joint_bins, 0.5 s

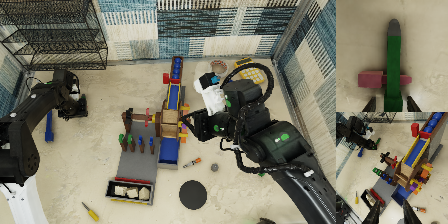R joints 24 70 76 -47 -18 15, 295 -116 295, 52 57 -63, 43 -82 -39, 33. L joints -2 129 99 -48 0 -4, 482 291 15, 21 -1 -98, 4 -100 2, 44. Camera 19 -46 827, 49 -2 -87, -5 -100 -1

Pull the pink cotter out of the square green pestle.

128 128 128 128 128 128 91 128 125 134 120 128 128 0
